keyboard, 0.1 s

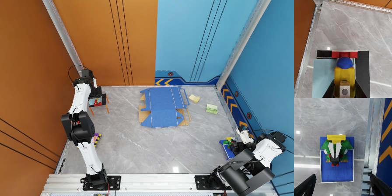R 520 784 293, 2 92 39, 100 -5 8, 92. L -352 693 618, -9 89 44, 98 1 20, 28. Camera 875, -1 76 65, 100 1 0

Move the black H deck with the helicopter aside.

L> f6 x5
